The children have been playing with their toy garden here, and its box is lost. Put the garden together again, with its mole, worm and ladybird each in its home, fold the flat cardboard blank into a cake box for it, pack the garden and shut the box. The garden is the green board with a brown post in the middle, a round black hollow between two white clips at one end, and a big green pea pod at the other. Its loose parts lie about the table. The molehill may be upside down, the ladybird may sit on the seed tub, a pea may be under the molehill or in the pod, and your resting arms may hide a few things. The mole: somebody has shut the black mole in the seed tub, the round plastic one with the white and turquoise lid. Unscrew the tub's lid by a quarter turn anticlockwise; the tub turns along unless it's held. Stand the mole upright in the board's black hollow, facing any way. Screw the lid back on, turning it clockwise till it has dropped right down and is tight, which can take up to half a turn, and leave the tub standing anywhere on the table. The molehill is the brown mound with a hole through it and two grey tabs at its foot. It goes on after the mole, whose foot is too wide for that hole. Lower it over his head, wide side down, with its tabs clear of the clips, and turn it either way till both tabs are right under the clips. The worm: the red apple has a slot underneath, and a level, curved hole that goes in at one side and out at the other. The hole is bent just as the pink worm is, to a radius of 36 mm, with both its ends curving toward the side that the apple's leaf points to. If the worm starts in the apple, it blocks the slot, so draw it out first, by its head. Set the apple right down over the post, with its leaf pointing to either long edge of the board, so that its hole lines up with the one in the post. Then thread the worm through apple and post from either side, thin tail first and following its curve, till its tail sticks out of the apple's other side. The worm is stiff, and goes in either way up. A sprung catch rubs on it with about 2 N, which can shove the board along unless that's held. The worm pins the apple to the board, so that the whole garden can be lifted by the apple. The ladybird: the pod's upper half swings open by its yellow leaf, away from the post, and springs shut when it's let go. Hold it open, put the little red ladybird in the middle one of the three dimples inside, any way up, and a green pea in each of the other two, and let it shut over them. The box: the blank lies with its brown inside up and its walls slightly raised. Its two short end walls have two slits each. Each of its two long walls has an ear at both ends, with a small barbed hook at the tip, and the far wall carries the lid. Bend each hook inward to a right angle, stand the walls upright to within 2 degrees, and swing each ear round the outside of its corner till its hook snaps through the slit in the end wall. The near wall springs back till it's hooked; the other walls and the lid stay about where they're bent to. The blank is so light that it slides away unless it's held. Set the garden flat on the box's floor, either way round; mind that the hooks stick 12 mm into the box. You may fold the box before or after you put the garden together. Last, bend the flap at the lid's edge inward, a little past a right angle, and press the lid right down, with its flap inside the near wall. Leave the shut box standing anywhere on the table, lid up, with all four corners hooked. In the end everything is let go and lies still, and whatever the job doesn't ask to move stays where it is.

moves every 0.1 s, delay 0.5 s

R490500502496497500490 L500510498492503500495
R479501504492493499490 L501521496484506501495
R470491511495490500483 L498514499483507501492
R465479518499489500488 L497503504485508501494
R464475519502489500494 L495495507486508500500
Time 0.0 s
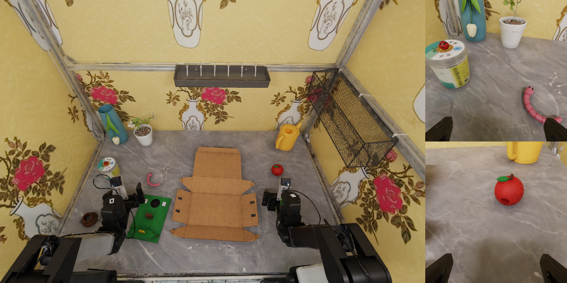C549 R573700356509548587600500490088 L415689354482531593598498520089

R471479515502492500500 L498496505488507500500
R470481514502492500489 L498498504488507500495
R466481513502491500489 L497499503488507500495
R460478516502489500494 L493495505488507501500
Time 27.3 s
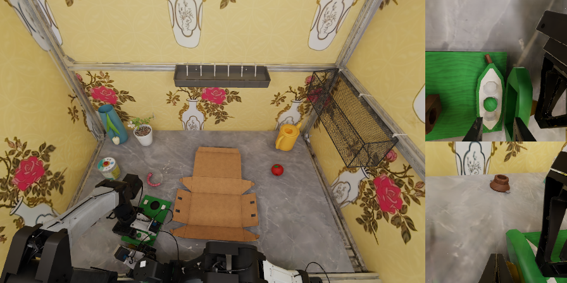C549 R425701298418530548545484588000 L433700309506598480475482405026

R500498501 L502514511503496499500
R500498501 L502519510503497499500
L503519510503497499500
L503518510503497499500
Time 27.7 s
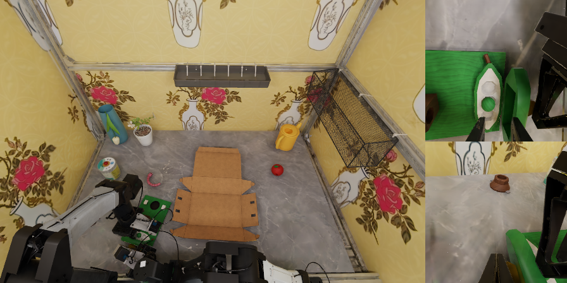C549 R425701298418530548545484588000 L433700309506598479479481404024

L503514510503498499500
L502512509503498499500
L503508509503498498500
L502506509503498498500
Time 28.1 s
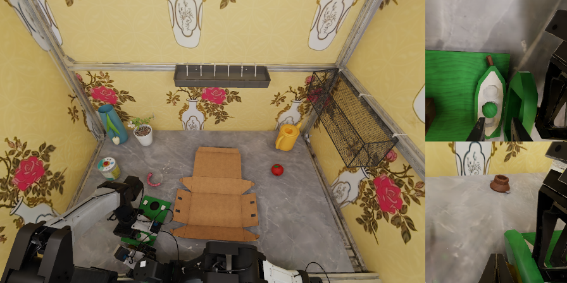C549 R425701298418530548545484588000 L432704308506597478480480404024

L503505510503498498500
L503505510503498499500
L503505509502498499485
L503505509503498498485
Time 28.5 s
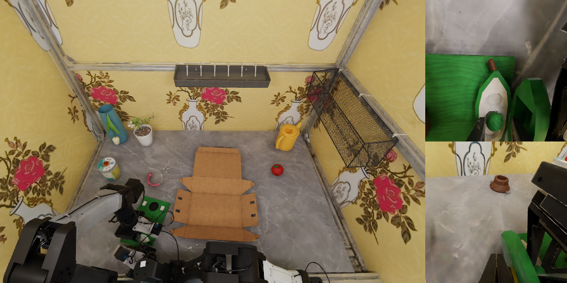C549 R425701298418530548545484588000 L432706308506597478480479404024

L502503508503498498492
L502503508502499499494
L502503508502499499494
L502503508503500499494
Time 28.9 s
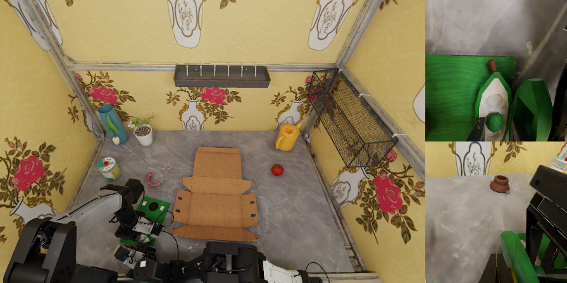C549 R425701298418530548545484588000 L432707308506597478481479404017

L502503508503500499490
L502503508503500499490
L502499505502500499504
L502496503501500499500
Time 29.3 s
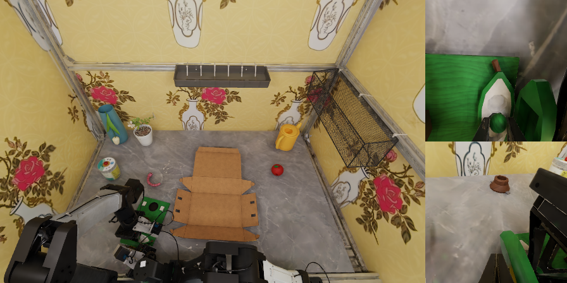C549 R425701298418530548545484588000 L432707308507597477482479404016

L502494505502500499500
L502493508503500499490
L506493507503499499490
L509493506503498499504
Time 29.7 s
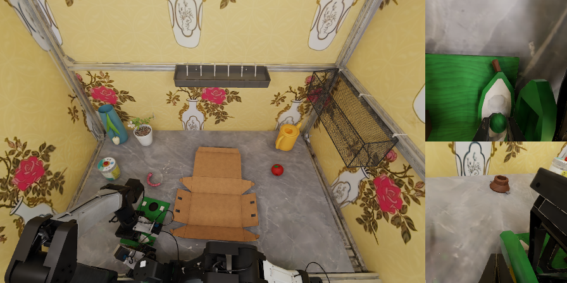C549 R425701298418530548545484588000 L432707308507597477482479404016

L509494506503498499500
L511494505503499499500
L513494505503500498490
L515494504503501498490
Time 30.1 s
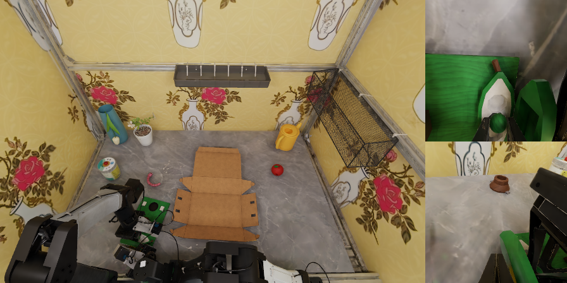C549 R425701298418530548545484588000 L432707308507597477482479404016

L514494504503501498504
L513494504503501497500
L512494504503501497500
L510494505503501497490
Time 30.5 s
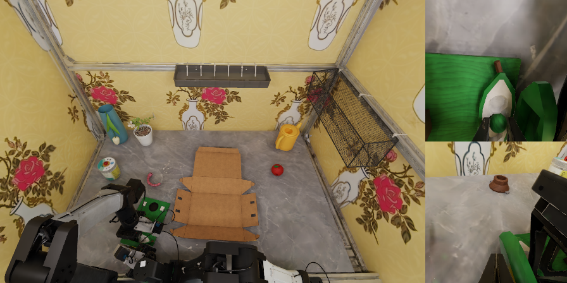C549 R425701298418530549546483587000 L434707308506597477485478404016

L509494505503501496490
L509494505503501496504
L508494505503501496500
L508494505503501496500
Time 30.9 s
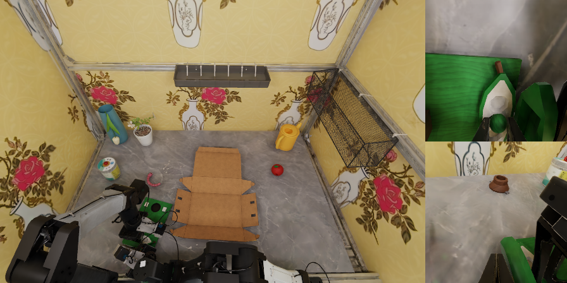C549 R425701298418530549546483587000 L435707307505597477484478404016

L508494505503501496490
L507495506503501497490
L505496505503501498504
L502498504
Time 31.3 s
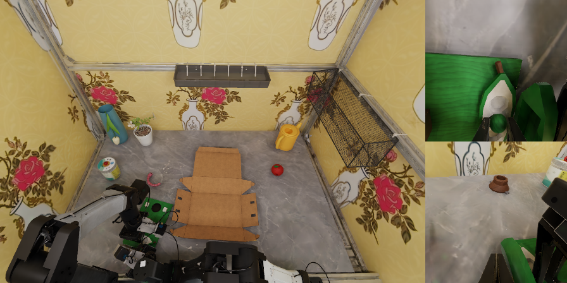C549 R425701298418530549546483587000 L435707307505597477484478404016

L498500503
L497500502501500502490
L497501502
L497501502501500502504
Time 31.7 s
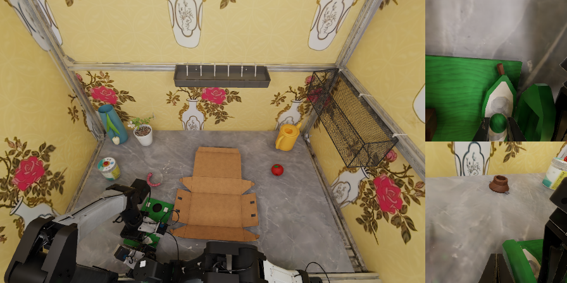C549 R425701298418530549546483587000 L438705308508597479482480404016

L497501501
L497501501
L497501500500500502490
L498500500
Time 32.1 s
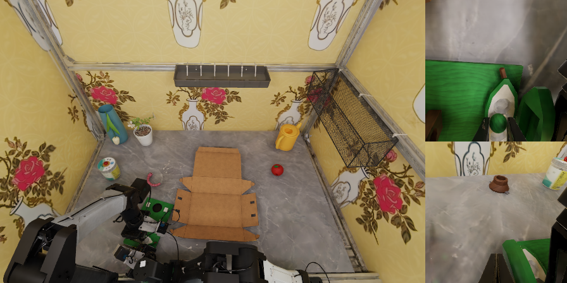C549 R425701298418530549546483587000 L438705308509597479482481403016

L498500500500500501504
hold
hold
L500500499500500500490
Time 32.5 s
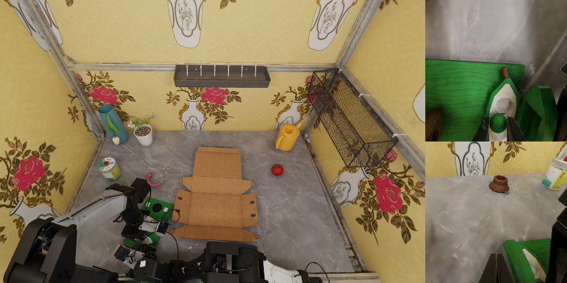C549 R425701298418530549546483587000 L438705309508598480482482403016

hold
L502499497499497500504
L503499495498494501500
L506498493497493501500
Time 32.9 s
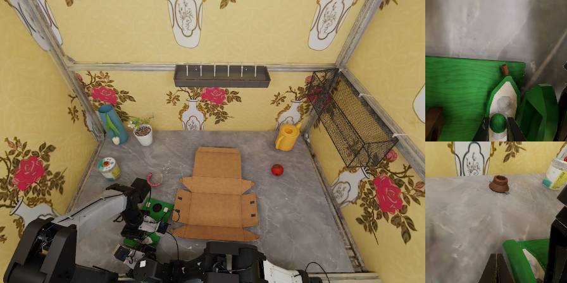C549 R425701298418530549546483587000 L438705309507598480482482403016

L508498490496492502490
L507499492497495501490
L506501494498497500504
L504502496
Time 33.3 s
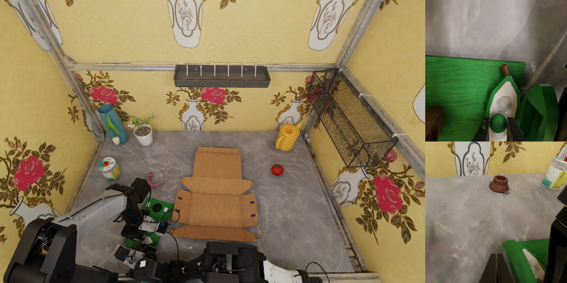C549 R425701298418530549546483587000 L438705309507598480484482403016

L503503495
L502503495498500499490
L502503495
L502503495498500499504
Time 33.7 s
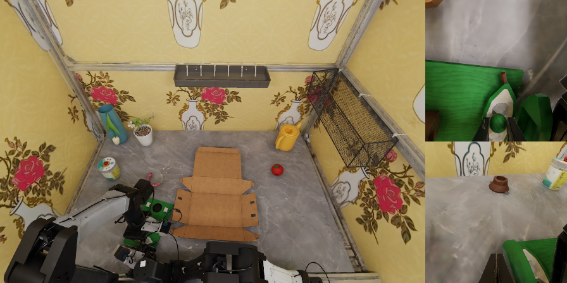C549 R425701298418530549546484587000 L440705308506598479489480403016

L502503495
L502503495498500499514
L502503495498500499506
L501503495
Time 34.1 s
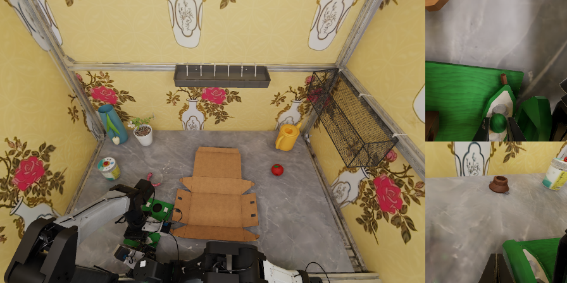C549 R425701298418529549546484587000 L440705308506598479490480403016

L501502497
L501501498
hold
hold
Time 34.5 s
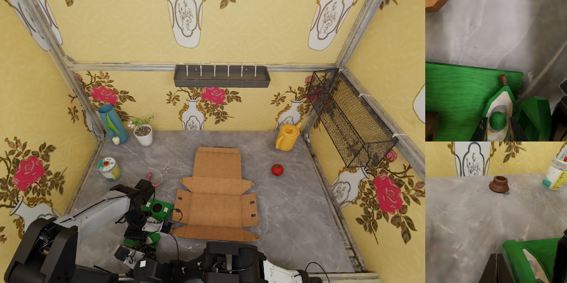C549 R425701298418529549546484587000 L440706307506598479490480403025

L498495497498500501500
L496489495496500501500
L496480497496500501500
L496472502
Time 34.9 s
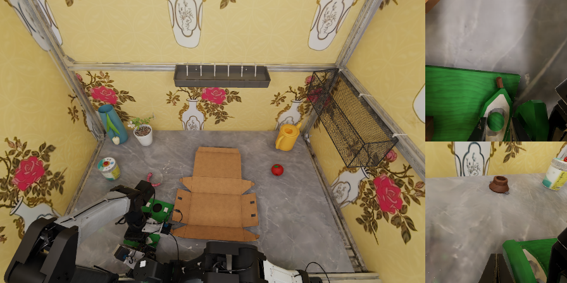C549 R425701298418529549546484587000 L440706306507597478490479403022

L498474507500501500500
L499479509503500499500
L492482512502496500500
L485482517502491501500
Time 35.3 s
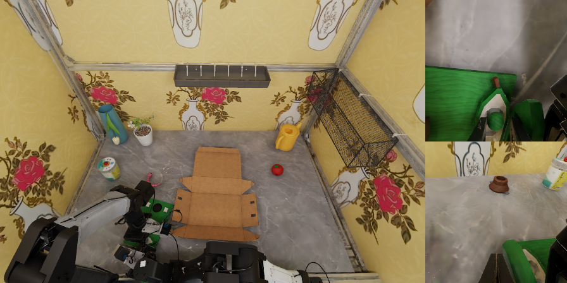C549 R425701298418530548546484587000 L440705305506597476490477403022

L478480527504485501500
L475481531504482501500
L478486525502485502500
L477487527502484502500
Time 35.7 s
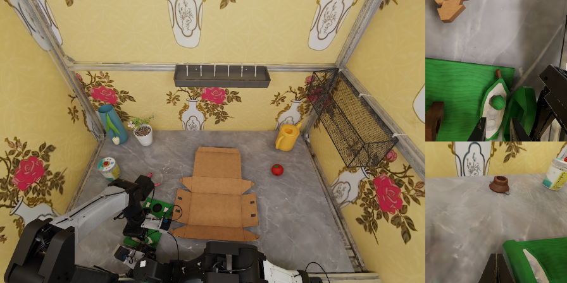C549 R425701298418530548546484587000 L440699308507597476491477403022

L476486528502482502500
L477487526502484502500
L476487528503483502500
L475487529503482502500
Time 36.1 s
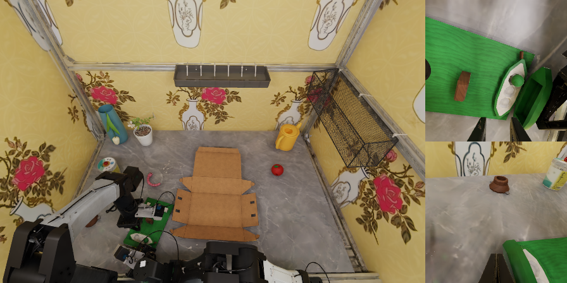C549 R425701298418530548546484587000 L433694317512598483508482402022

L478489525502484502500
L476488528503482502505
L475488529502481502505
L477489526502483502500
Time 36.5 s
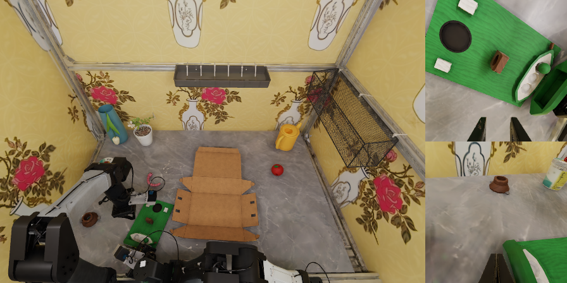C549 R425701298418530548546484587000 L427691325513598488524485404022

L476489528503481502500
L475489529503480501500
L477489526503482501500
L475489529503481501500
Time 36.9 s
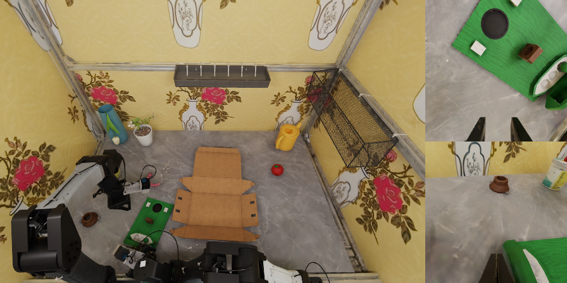C549 R425701298418530548546484587000 L420689334514599493542488410026

L475489530503480501500
L477490528503483501500
L475491529503481501500
L474490530503480501500
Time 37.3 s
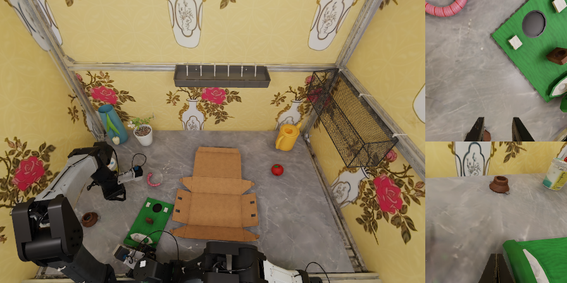C549 R425701298418530548546484587000 L413686343514599499558491419026

L475491528504482501500
L473491530504481501505
L472490531504480501505
L474491531504482501500
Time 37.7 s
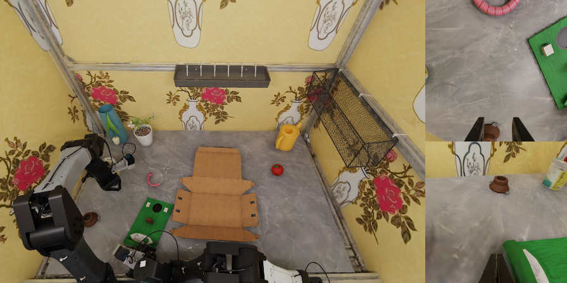C549 R425701298418530548546484587000 L407684351513599504571493430026

L472492531504480501500
L473493528503480501500
L473493528504481502500
L475494525503483502500
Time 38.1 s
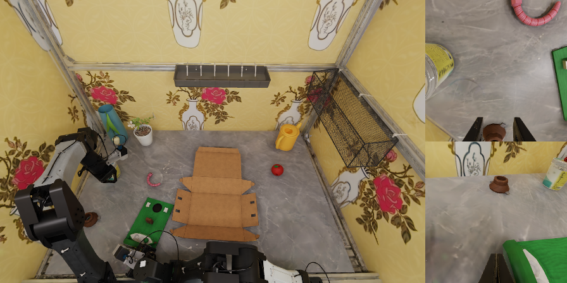C549 R425701298418530548546484587000 L399682360512599509582496444030

L478495520502486502500
L479496517502488502500
L481497513502489502500
L482498510501491503500
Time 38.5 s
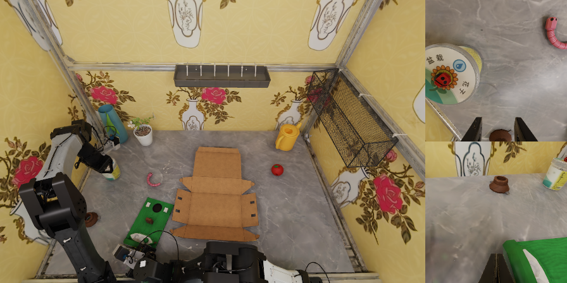C549 R425701298418530548546484587000 L392680370510598515591497459030

L483497510501492503500
L484497510501493503500
L483498509501493503500
L484498507501494504500
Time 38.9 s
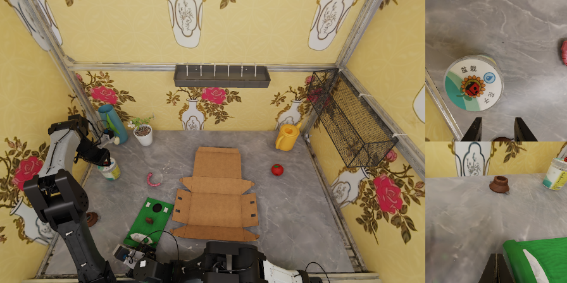C549 R425701298418530548546484587000 L389680375508598518595497470030

L484499507502495504500
L486499505501497504500
L486498505501497504500
L487498505501498504500
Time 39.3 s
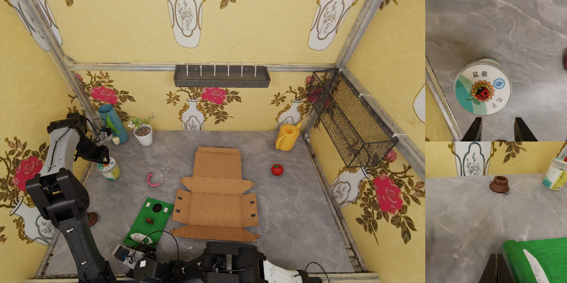C549 R425701298418530548546484587000 L387679378508598519597497475030

L487499503501498504500
L488499502501498504500
L488499502501498504500
L489499502501498504500
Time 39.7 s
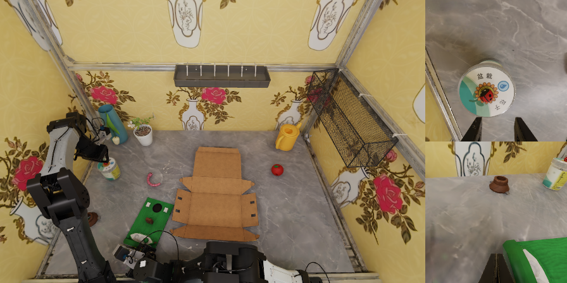C549 R425701298418530548546484587000 L386679379507598520597497477030

L492499503501499503500
L496499504
L498499503
hold
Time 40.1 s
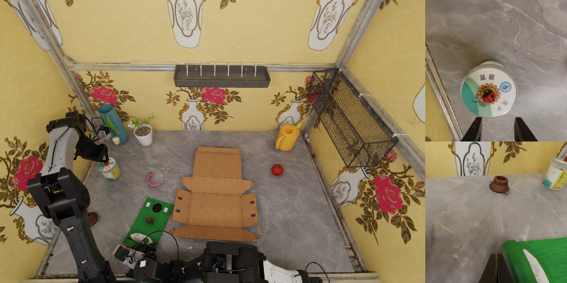C549 R425701298418530548546484587000 L385679379506598519597498478030

hold
hold
L500504505502500500500
L499509509503500501500
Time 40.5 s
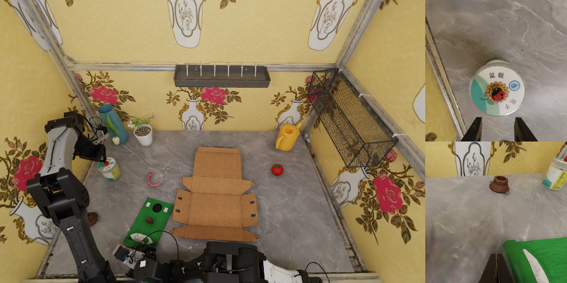C549 R425701298418530548546484587000 L383679379503598520598501479030

L500518509
L503526506
L504524503499500499500
L504517503
L503510503
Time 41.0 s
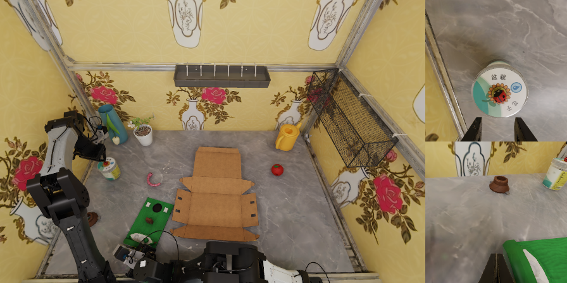C549 R425701298418530548546484587000 L382679381503597522598502479030

L504511500499500499500
L504508498
L504507498
L505507497
